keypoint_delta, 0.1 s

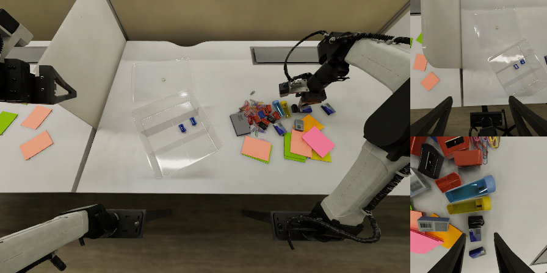R 375 496 381, 1 100 9, 3 -9 100, 47. L -340 257 222, 3 89 46, 100 -1 -4, 94. Camera 554, -1 91 41, 100 1 0

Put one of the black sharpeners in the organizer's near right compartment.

R505504502502500497501498506 L500500500
